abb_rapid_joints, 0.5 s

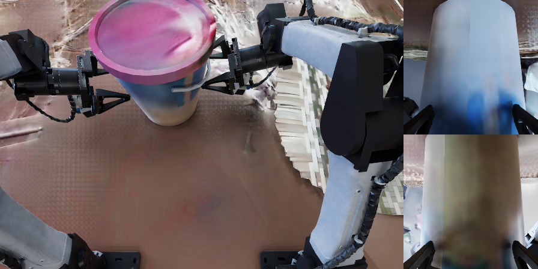R joints 7 128 98 -44 -74 107, 433 -12 137, -4 96 -27, -100 -4 1, 93. L joints 17 112 79 -53 68 -96, 395 187 137, 29 -88 -38, 95 32 -3, 93. Camera 56 -2 555, 43 0 -90, 0 -100 0
T_ROB_R: MoveAbsJ [7.2,127.7,97.8,-44.0,-74.0,107.4], vmax, fine, tool0;
T_ROB_R: g_MoveTo 93.2;
T_ROB_L: MoveAbsJ [16.7,112.0,78.8,-53.1,67.9,-95.9], vmax, fine, tool0;
T_ROB_L: g_MoveTo 93.2;

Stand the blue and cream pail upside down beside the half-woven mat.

T_ROB_R: MoveAbsJ [4.8,127.2,100.6,-40.1,-81.9,108.5], vmax, fine, tool0;
T_ROB_L: MoveAbsJ [7.3,122.3,93.4,-53.1,80.0,-97.5], vmax, fine, tool0;
